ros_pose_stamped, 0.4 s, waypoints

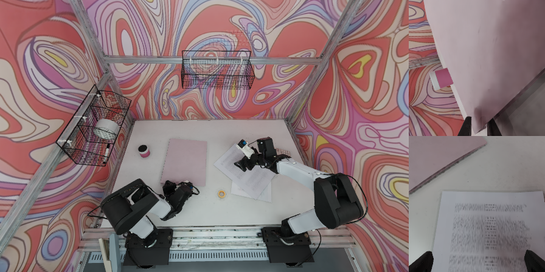R 350 -138 106, 48 52 -71, 74 -68 0, 88. L 249 253 23, 81 35 -46, -46 -9 -88, 16. Camera -115 72 873, 63 -2 -78, -2 -100 1
right_pose: {position: {x: 0.3505, y: -0.1377, z: 0.1061}, orientation: {x: -0.846, y: -0.371, z: -0.350, w: 0.154}}
right_gripper: {position: 0.0878}
left_pose: {position: {x: 0.2494, y: 0.2529, z: 0.0225}, orientation: {x: -0.691, y: 0.504, z: -0.263, w: 0.447}}
left_gripper: {position: 0.0158}

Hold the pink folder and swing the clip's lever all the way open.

right_pose: {position: {x: 0.3510, y: -0.1371, z: 0.1054}, orientation: {x: -0.845, y: -0.375, z: -0.349, w: 0.155}}
right_gripper: {position: 0.0880}
left_pose: {position: {x: 0.2584, y: 0.2463, z: 0.0253}, orientation: {x: -0.691, y: 0.507, z: -0.273, w: 0.437}}
left_gripper: {position: 0.0165}
